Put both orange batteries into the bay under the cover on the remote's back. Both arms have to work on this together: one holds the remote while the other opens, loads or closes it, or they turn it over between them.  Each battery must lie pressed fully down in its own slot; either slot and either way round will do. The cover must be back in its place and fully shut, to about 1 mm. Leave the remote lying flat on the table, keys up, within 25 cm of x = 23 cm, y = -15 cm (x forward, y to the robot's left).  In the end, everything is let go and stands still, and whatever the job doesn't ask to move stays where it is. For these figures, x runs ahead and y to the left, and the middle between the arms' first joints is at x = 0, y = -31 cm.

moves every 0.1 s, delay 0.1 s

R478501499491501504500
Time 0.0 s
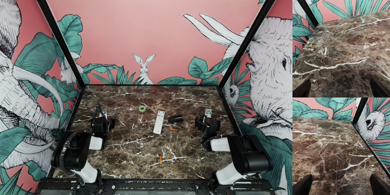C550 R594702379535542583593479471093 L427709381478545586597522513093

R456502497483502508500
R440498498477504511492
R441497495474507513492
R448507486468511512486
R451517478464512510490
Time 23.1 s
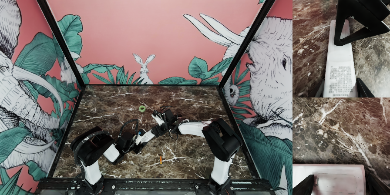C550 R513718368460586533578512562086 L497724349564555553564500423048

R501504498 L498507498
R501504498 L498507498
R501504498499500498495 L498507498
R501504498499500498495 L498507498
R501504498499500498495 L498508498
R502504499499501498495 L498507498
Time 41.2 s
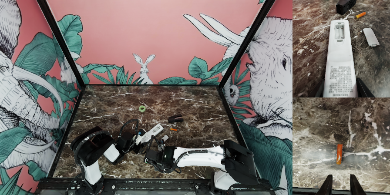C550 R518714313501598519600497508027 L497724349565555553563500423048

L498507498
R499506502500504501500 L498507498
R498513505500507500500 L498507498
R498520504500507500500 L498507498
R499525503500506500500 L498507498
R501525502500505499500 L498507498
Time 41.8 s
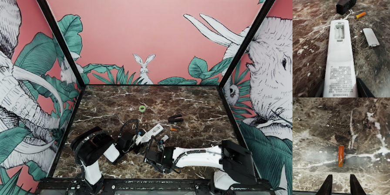C550 R518716313501598519600498507027 L497724349565555553563500423048

R500521503500504500500 L498507498
R497517503500504500500 L498507498
R498517503500503500500 L498507498
R500513502499503499500 L498507498
R501510502499503499500 L498507498
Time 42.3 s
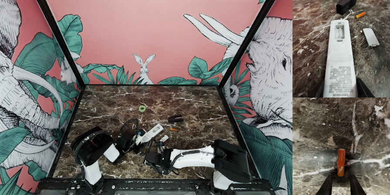C550 R517722313501598519600498505027 L497724349565555553563500423048

R501507502499503499500 L498507498
R502507501499503499500 L498507498
R502507500499503498500 L498507498
R503507500499503498500 L498507498
R503506500499503498500 L498507498
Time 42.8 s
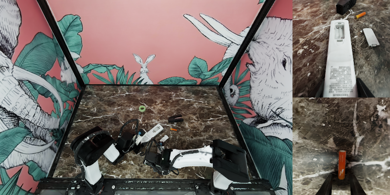C550 R517723314500598520600499505027 L497724349565555553563500423048

R502505500 L498507498
R502505500 L498507498
R502505500 L498507498
R502505500499501498492 L498507498
R502505500499501498492 L498507498
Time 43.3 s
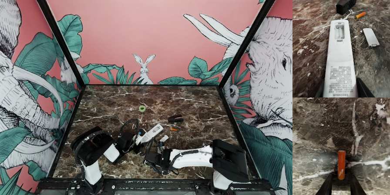C550 R517723314500598520600499503027 L497724349565555553563500423048

R503505500499501498485 L498507498
R504505500499500498487 L498507498
R505505499499500498490 L498507498
R505505499499500498492 L498507498
R505505498499500498495 L498507498
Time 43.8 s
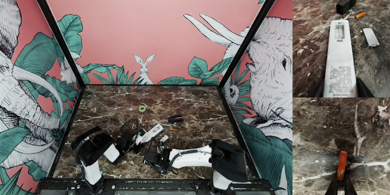C550 R516723314500598520600500503009 L497724349565555553563500423048

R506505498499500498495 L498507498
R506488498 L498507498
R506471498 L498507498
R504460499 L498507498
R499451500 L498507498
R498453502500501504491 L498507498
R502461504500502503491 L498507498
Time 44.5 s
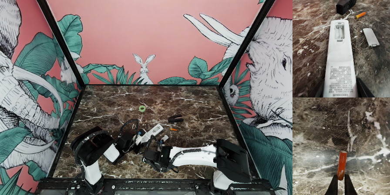C550 R517716314503598519600496502009 L497724349565555553563500423048

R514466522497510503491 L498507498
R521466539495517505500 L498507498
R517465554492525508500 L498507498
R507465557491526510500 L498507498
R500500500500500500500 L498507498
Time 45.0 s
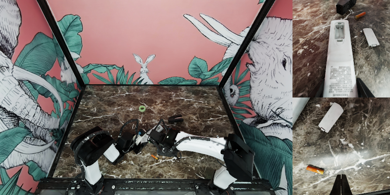C550 R526707331506599514597498476000 L497724349565555553563500423048

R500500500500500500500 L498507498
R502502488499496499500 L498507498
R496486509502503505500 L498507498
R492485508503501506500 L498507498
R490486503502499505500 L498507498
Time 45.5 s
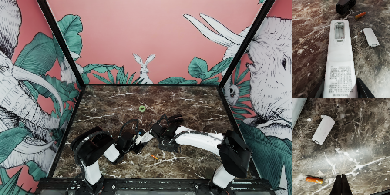C550 R529709333510599511595494471000 L497724349565555553563500423048

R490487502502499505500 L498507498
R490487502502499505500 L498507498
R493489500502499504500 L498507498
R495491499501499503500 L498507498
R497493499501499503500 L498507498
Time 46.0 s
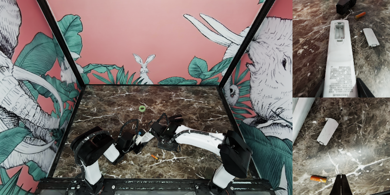C550 R527707335507599512595496470000 L497724349565555553563500423048

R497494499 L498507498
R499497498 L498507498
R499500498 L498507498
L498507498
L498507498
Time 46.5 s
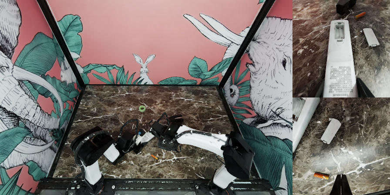C550 R526705334505599513596499471000 L497724349565555553563500423048

L498507498
L498507498
R496503496501485500514 L498507498
R491505491502471500506 L498507498
R488507487502458500514 L498507498
R486508486503452500510 L498507498
R485509488503450501517 L498507498
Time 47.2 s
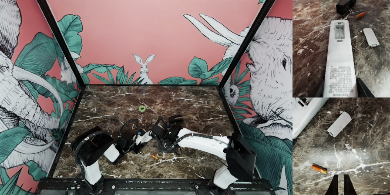C550 R524706331501599514600499496013 L497724349565555553563500423048

R483509489504448501509 L498507498
R482509489504447502505 L498507498
R481508488504447502500 L498507498
R480508487504446503500 L498507498
R480508487504446503500 L498507498
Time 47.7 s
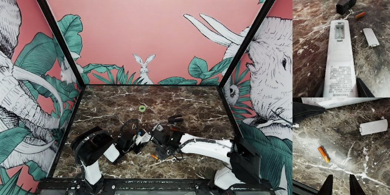C550 R518708324492599514584499555026 L497724349565555553563500423048

R485506491503460503500 L498507498
R489504495502475503500 L498507498
R493503498502487502500 L498507498
R496504499501493502500 L498507498
R498504499501496501500 L498507498
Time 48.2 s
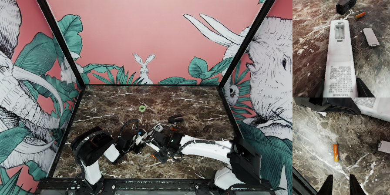C550 R514709321486598512558499581026 L497724349565555553563500423048

R498504499500497501500 L498507498
R499503499 L498507498
R499502500 L498507498
L498507498
L498507498
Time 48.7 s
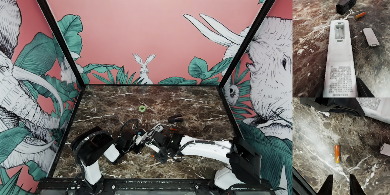C550 R513710320484598512555499584026 L497724349565555553563500423048

L498507498
L498507498
L498507498
R499508499 L498507498
R497521495499500498500 L498507498
R496528494 L498507498
R496523495 L498507498
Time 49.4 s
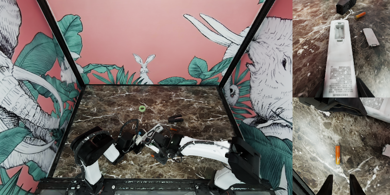C550 R513713320484598511554499584026 L497724349565555553563500423048

R497512498 L498507498
R496502501 L498507498
R497502501 L498507498
R499502500 L498507498
R499502500 L498507498
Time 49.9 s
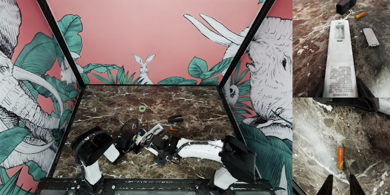C550 R512717319485598511553499585026 L497724349565555553563500423048

R500502499 L498507498
R500502500 L498507498
L498507498
L498507498
L498507498
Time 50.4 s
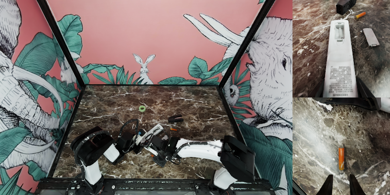C550 R512717318485598510555500584026 L497724349565555553563500423048

L498507498
L498507498
L498507498
R500507501 L498507498
R500514501 L498507498
R500517501 L498507498
R501517500 L498507498
R500513501 L498507498
